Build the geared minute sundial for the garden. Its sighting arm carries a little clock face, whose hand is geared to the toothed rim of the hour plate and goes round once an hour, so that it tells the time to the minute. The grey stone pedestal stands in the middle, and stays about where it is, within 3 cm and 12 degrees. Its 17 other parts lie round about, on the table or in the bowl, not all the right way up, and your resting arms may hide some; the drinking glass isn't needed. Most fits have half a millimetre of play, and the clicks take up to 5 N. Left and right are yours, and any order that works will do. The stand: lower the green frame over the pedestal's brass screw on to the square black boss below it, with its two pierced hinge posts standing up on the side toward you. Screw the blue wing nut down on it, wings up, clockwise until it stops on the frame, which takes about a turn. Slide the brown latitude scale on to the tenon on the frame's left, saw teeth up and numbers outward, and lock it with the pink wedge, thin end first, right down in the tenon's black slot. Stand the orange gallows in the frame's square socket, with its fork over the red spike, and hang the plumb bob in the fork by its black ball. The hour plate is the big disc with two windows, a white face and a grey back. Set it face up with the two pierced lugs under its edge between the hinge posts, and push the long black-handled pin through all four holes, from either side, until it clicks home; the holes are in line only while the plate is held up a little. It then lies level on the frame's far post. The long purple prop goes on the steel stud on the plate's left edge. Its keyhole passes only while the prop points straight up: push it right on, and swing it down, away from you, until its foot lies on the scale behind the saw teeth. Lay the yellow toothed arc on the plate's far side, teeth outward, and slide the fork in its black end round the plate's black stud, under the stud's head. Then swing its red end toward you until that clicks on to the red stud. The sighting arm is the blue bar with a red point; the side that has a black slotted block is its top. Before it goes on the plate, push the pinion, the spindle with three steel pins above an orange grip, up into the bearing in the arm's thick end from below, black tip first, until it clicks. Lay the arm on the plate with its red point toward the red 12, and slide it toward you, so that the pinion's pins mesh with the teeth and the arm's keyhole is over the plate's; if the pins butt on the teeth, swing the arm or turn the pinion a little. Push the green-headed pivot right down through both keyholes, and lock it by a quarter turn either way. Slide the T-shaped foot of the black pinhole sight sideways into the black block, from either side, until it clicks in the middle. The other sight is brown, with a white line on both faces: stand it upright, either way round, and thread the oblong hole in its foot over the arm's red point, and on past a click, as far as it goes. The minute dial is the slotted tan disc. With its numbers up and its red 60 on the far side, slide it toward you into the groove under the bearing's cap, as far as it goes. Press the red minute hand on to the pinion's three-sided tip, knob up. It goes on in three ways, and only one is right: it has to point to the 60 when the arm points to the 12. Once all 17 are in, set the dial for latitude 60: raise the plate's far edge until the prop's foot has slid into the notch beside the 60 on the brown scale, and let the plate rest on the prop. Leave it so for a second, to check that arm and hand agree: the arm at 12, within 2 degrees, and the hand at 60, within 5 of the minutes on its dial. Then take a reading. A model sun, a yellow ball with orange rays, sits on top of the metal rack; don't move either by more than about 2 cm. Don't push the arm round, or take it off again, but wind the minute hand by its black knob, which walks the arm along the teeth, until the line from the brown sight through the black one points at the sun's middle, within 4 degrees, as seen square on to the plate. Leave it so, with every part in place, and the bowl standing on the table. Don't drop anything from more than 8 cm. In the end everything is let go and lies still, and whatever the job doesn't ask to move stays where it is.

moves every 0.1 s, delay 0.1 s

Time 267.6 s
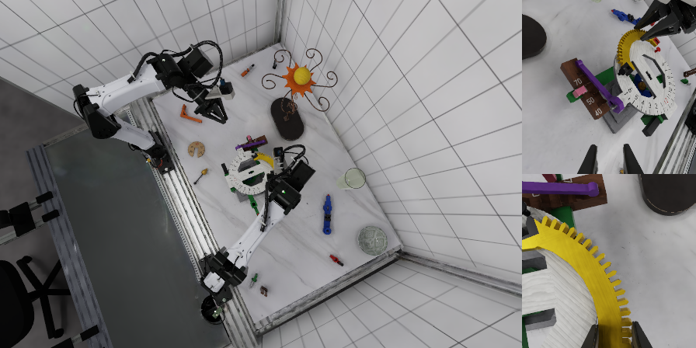C580 R517707289490587548598502519026 L468688331561561449478451415020

R503498504
R504497504500501498490
R504498504
R504502503499501498490
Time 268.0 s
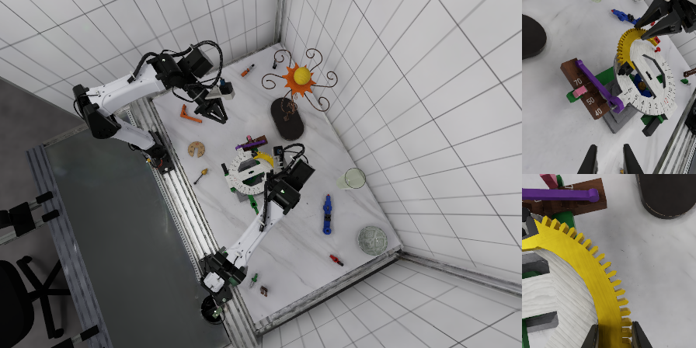C580 R517705290490587549598500518026 L468688331561561449478451415020

R503504503498501498490
R504504503498501498490
R504504503498501498490
R504505504498501498490
